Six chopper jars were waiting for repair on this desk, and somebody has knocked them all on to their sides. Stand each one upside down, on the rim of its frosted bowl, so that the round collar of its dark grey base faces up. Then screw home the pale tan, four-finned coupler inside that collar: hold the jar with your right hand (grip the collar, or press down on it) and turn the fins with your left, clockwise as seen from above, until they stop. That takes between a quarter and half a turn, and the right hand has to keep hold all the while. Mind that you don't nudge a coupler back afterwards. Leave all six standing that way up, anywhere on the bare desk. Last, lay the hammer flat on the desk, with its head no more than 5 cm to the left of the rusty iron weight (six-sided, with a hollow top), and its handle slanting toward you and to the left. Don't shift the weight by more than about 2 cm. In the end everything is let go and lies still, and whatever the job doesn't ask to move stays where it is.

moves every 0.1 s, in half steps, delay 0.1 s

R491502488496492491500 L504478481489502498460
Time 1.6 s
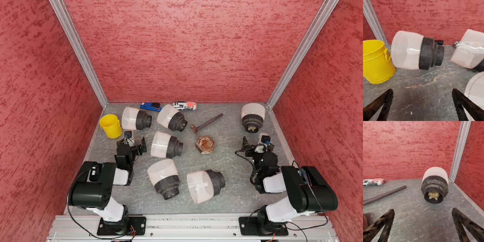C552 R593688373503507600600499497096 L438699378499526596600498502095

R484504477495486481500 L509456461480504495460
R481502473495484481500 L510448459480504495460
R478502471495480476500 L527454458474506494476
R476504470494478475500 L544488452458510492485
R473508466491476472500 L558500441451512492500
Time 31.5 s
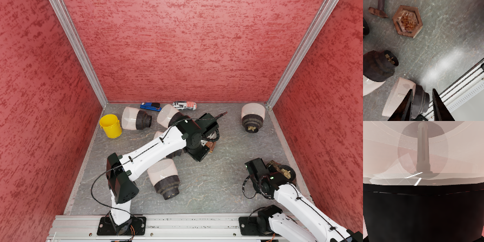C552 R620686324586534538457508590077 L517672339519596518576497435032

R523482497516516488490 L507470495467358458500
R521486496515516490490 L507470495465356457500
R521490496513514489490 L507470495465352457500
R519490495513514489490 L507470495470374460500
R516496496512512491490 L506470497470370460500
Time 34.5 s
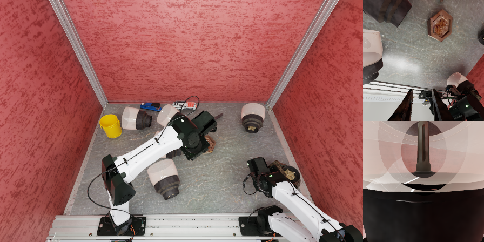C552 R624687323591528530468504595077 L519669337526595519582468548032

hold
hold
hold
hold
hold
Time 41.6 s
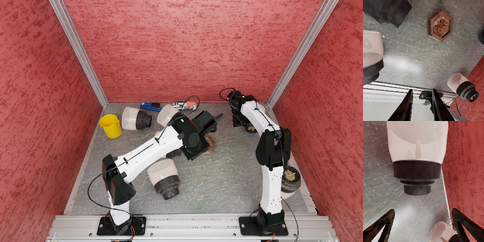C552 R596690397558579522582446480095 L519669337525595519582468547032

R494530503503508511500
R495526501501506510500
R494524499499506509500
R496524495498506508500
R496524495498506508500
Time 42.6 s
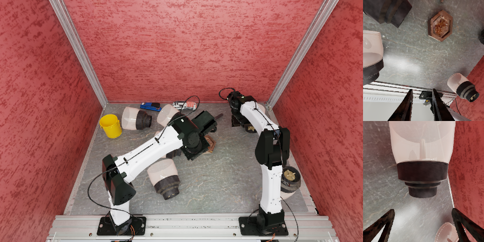C552 R595693398554581521583450476095 L519669337525595519582468547032

R500506496
R499504497
hold
hold
hold
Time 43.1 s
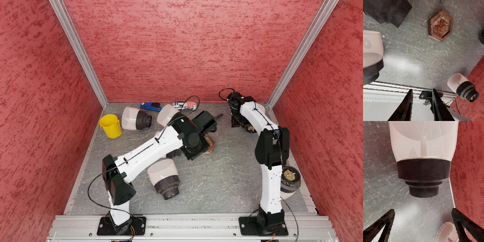C552 R595695398554582520584450476095 L519669337525595519582468547032

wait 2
R519520507
R537544512501502498500
R544552516
R545554522
R539548528
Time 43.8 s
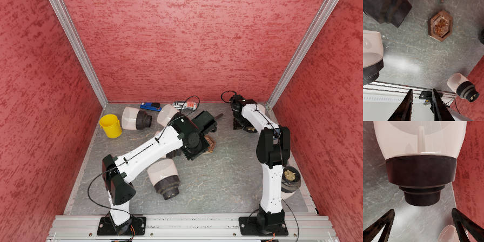C552 R600701398555582517583450475095 L519669337525595519582468547032

R529540526504496500500
R524532523504496500500
R516524521
R512518516
R506510513
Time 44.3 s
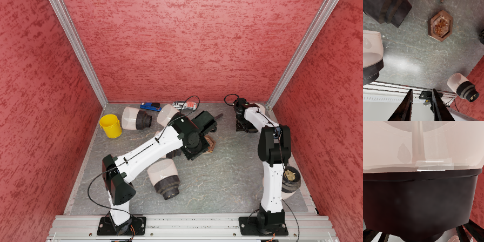C552 R605709400555581518582450473095 L519669337525595519582468547032

R502506508
R500504507500496500493
R500504504500496500493
R501504503499496502495
R501502503
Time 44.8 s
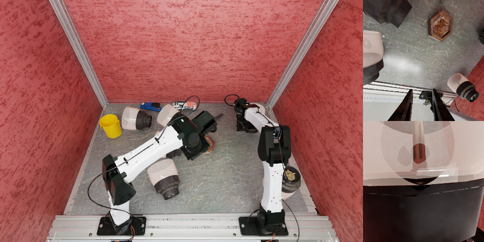C552 R606709401555581519582450474089 L519669337525595519582468547032

hold
hold
R502500501500498500471
R500498500500500500471
R502498501501500498483
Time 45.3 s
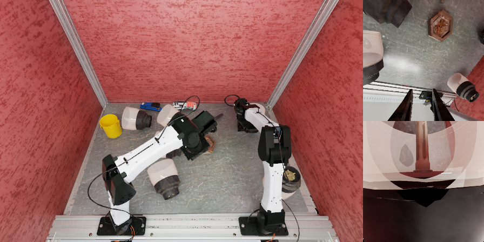C552 R606710401554582520583450475077 L519669337525595519582468547032

R500498500500500500483
R500498500500500500483
R500488500
R500476500
R500452500
R500428500
R501430503
R504440509507502495490
R506452510510502494490
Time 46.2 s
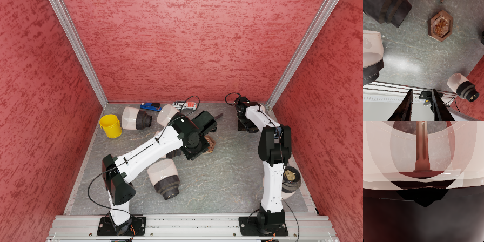C552 R605707400553583516584451479077 L519669337525595519582468547032

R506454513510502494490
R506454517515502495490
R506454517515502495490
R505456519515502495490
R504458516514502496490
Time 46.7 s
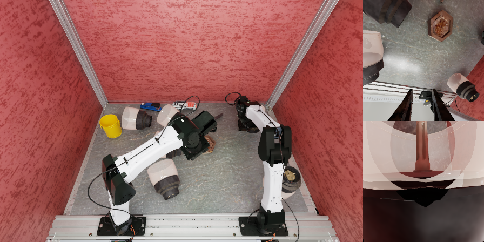C552 R605706399553584515584450480073 L519669337525595519582468547032

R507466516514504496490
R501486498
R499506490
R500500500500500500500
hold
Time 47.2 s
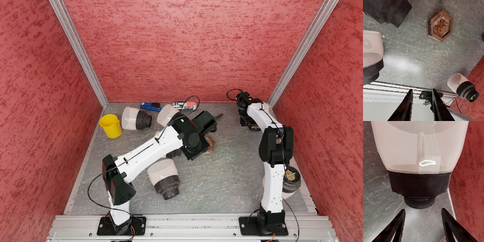C552 R606699403556580522583450474060 L519669337525595519582468547032

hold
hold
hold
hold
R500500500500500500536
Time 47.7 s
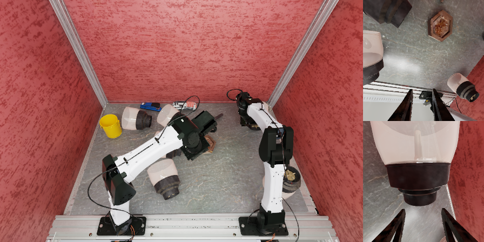C552 R606699403556580522582450474060 L519669337525595519582468547032

R498500499500500500536
R500502500500500500520
R500500500
R498502499
hold
R508520507504496500500
R515540514509492501500
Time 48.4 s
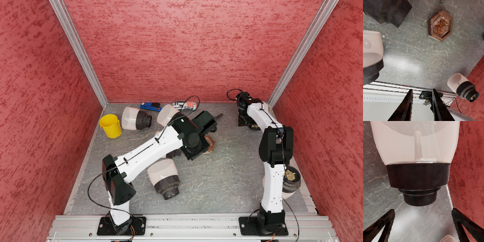C552 R606699403556580522582450473095 L519669337525595519582468547032

R525552517507490500500
R527552525509490501500
R522540529509492501500
R517536526506492501500
R509534521502494501500
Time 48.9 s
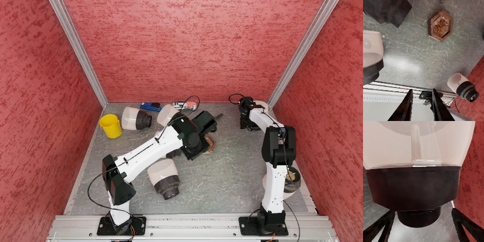C552 R612706405557578527582450473095 L519669337525595519582468547032

R506540513498494503500
R505544507495496504500
R507550504494496503500
R504550500492496502500
R503550499492498502500
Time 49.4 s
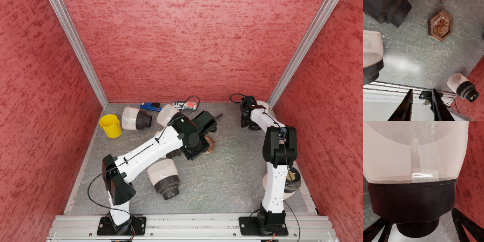C552 R613705408556576532582451472095 L519669337525595519582468547032

R502550497491498504493
R502550497491498504493
R503550495489498503500
R503550495489498503500
R501546494489498503500
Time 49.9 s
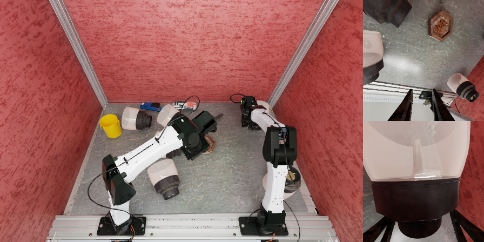C552 R614706408556577532583451472089 L519669337525595519582468547032

R499536495492498502500
R495518497495498501470
R493500500499498502470
R494498499500498500484
R496498500500498500486
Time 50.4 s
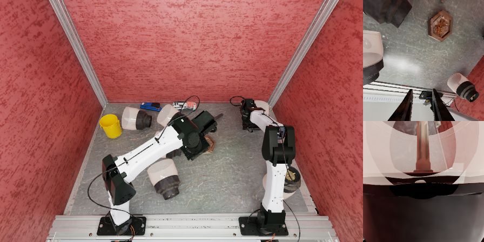C552 R614712408555578529583451474074 L519669337525595519582468547032

R496498500500500500486
R498498499500500500486
R498488499
R499478497
R499454497
R499430497
R501430498
R502434504
R505438512511502497490
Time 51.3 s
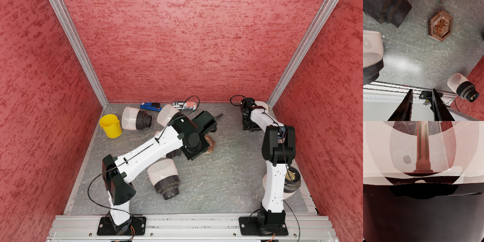C552 R613710405553581525584451478074 L519669337525595519582468547032

R507440516514502496490
R506440517515502495490
R506440517515502495490
R507442520516502496490
R508446518516504496490
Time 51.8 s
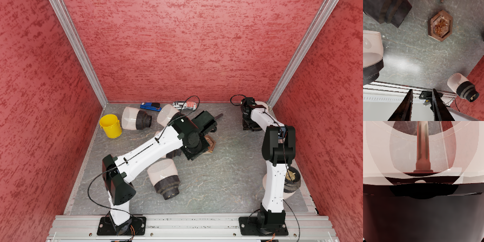C552 R613709405553581524585451479074 L519669337525595519582468547032

R507454516515504495490
R506462510512502495490
R508474507509504496490
R507486504506502497490
R505498503
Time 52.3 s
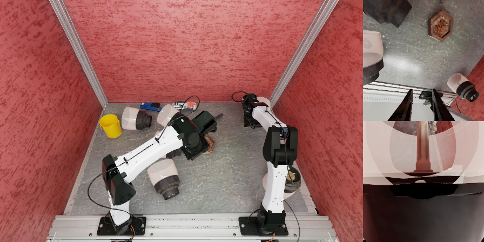C552 R614703407554579528584451476074 L519669337525595519582468547032

R501506503
R499506502
R500508500
R501510498
R500510496
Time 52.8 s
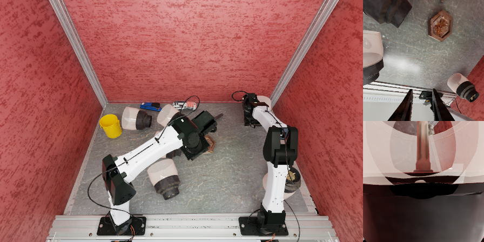C552 R614702408555578530584451475074 L519669337525595519582468547032

R499510495
R499508495
R499504497
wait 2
R493488477496504511490
R482474455493508524490
